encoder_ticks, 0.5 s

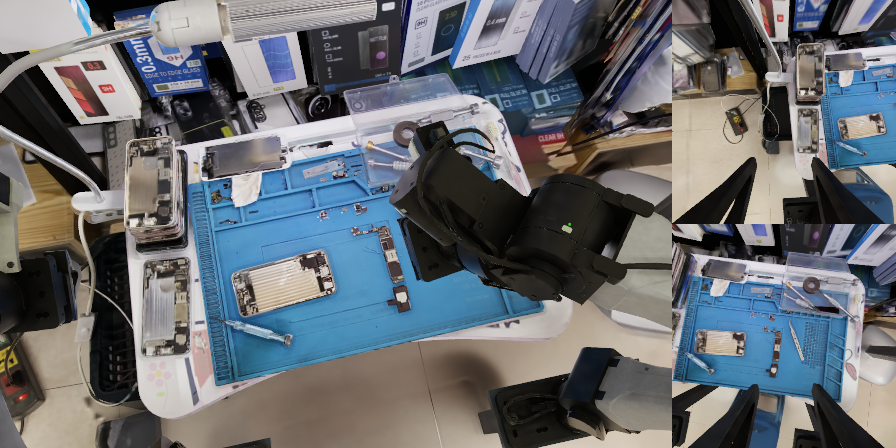R joints 47 68 62 -60 19 35, 217 -92 181, 48 6 -88, 14 -99 1, 57. L joints 29 63 66 -68 17 31, 233 330 214, 49 -5 -87, -9 -100 1, 60. Camera 8 65 780, 36 -7 -93, -20 -98 0
2578,2819,2752,1361,2260,2442,57,2382,2761,2801,1275,2244,2398,60

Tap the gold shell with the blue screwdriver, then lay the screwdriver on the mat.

done
